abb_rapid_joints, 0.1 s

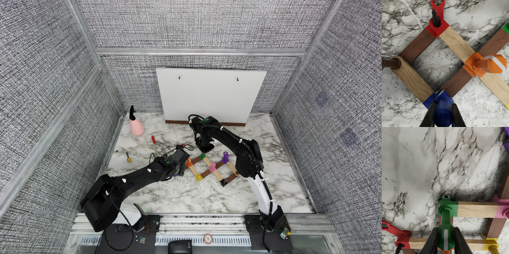R joints 39 135 125 -80 0 94, 358 -16 77, 0 1 -100, -83 -56 0, 19. L joints -42 80 46 -32 -15 -27, 256 132 77, 46 -7 -89, -20 -98 -3, 19. Camera -124 59 886, 64 0 -77, 0 -100 0
T_ROB_R: MoveAbsJ [38.6,134.9,124.6,-79.8,-0.1,94.3], vmax, fine, tool0;
T_ROB_R: g_MoveTo 19.3;
T_ROB_L: MoveAbsJ [-41.9,80.0,46.4,-32.5,-14.7,-27.4], vmax, fine, tool0;
T_ROB_L: g_MoveTo 19.4;

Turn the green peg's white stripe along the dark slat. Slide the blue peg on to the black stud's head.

T_ROB_R: g_MoveTo 5.6;
T_ROB_L: MoveAbsJ [-41.4,79.1,45.7,-32.6,-14.5,-27.2], vmax, fine, tool0;
T_ROB_L: g_MoveTo 6.2;
